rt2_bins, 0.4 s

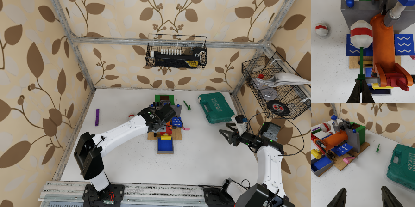R 271 -302 215, 70 59 -41, 65 -76 0, 54. L 296 53 187, 52 0 -85, 1 -100 1, 5. Camera -128 51 879, 64 1 -77, 3 -100 1

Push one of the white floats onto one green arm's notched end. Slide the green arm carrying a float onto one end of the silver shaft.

0 128 128 128 128 128 128 107 128 127 128 126 129 128 255
